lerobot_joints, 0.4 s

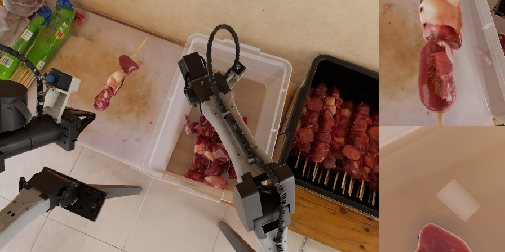R joints 44 145 128 -63 27 66, 432 4 41, 43 -21 -88, -41 -91 2, 37. L joints -4 42 51 -59 14 -7, 206 256 220, 61 -28 -74, -13 -96 26, 3. Camera 148 -7 742, 23 9 -97, 38 -93 0
{"right_j1.pos": 44.1, "right_j2.pos": 145.0, "right_j3.pos": 127.9, "right_j4.pos": -62.7, "right_j5.pos": 26.8, "right_j6.pos": 65.5, "right_grip.pos": 40, "left_j1.pos": -4.0, "left_j2.pos": 41.6, "left_j3.pos": 51.5, "left_j4.pos": -59.3, "left_j5.pos": 13.8, "left_j6.pos": -6.9, "left_grip.pos": 3}

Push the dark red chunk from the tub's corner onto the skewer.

{"right_j1.pos": 44.0, "right_j2.pos": 145.1, "right_j3.pos": 127.9, "right_j4.pos": -62.8, "right_j5.pos": 27.5, "right_j6.pos": 65.7, "right_grip.pos": 37, "left_j1.pos": -4.0, "left_j2.pos": 41.6, "left_j3.pos": 51.5, "left_j4.pos": -59.3, "left_j5.pos": 13.8, "left_j6.pos": -6.9, "left_grip.pos": 0}
